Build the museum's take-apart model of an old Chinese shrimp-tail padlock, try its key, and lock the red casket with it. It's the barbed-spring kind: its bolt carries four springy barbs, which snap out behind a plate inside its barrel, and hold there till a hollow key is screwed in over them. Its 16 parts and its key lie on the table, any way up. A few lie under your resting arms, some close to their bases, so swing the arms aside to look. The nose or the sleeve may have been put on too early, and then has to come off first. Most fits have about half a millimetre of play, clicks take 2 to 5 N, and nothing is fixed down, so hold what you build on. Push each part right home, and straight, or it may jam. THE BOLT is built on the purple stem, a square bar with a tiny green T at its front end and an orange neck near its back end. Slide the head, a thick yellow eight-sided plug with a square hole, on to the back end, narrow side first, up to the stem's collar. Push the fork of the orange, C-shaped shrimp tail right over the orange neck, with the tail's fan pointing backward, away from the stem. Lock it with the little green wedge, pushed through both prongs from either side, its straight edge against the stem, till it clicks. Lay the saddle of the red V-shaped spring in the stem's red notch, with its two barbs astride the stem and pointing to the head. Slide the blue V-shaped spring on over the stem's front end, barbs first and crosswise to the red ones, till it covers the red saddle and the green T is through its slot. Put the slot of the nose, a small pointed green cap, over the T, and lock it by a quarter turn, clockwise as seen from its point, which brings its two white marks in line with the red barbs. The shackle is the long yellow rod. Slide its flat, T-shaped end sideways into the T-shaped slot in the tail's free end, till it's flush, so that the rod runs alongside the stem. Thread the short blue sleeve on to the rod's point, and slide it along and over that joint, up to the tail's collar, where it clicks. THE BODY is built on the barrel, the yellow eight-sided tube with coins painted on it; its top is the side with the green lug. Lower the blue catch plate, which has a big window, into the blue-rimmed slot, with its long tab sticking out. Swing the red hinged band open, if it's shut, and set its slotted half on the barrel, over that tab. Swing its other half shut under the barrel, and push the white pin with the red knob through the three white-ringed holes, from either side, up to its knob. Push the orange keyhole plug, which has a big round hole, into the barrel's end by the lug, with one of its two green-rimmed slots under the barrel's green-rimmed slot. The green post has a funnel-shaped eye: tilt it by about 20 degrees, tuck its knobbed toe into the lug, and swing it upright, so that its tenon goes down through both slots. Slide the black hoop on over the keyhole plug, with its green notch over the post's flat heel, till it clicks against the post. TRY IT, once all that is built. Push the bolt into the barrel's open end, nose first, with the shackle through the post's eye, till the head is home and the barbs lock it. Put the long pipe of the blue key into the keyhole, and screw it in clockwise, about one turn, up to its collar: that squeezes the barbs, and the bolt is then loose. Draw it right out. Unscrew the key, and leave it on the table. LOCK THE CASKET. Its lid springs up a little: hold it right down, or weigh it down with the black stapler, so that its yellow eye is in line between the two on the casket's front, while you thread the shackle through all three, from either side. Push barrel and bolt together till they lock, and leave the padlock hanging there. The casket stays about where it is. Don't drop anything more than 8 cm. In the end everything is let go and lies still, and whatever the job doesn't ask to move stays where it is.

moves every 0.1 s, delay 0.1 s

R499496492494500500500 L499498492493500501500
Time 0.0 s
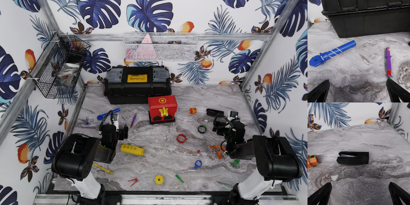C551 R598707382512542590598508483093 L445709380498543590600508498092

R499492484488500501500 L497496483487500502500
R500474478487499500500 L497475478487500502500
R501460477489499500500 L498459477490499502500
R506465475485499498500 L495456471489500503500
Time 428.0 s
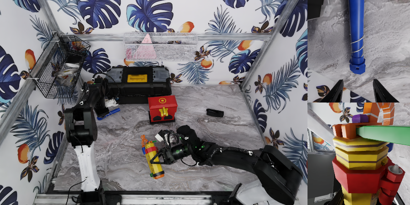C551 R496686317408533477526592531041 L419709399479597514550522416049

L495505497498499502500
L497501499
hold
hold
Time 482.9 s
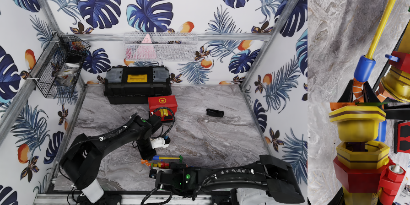C551 R519702318487578561511440579041 L493703328516598485536481409017

R503501500 L492487503514499505490
R503501500 L489490503510499504490
R503501500 L486492503506498503490
R503501500 L485494502504498503490
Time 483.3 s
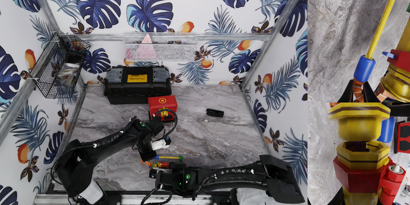C551 R519702318487578561511440579041 L492700329513599497535492407017

R503501500 L485494501502499502490
R502501500 L484493501
L483493501
L486494499
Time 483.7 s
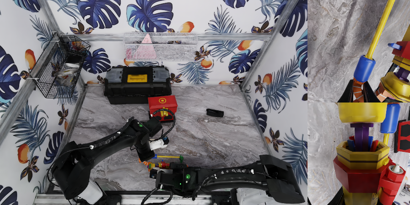C551 R520703318489578561510439579041 L489700329512599499536494407017

R497500501 L492494499
R497500500 L495494500
R497500500 L496494500
R497500500 L496494500
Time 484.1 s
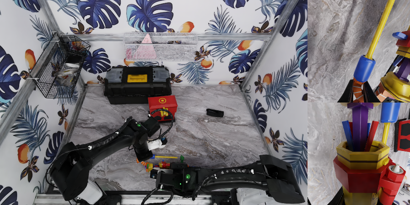C551 R521703318490578561509439579041 L487700329511599498536494407017

R497500500 L497495500
R497500500 L498497500
hold
hold
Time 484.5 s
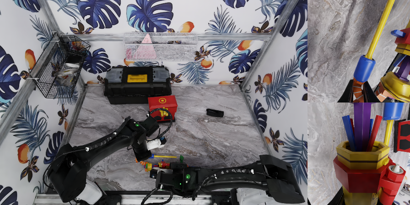C551 R520702318489578562510439579041 L486699329511599499536495407017

hold
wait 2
L494498500
L487497500501500500490
L481496500
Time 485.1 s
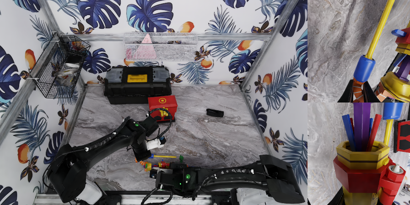C551 R520702318488578562510439579041 L485698329511599500536496407016

L480495499501500501490
L480496499
L482497498501501501490
L485499498
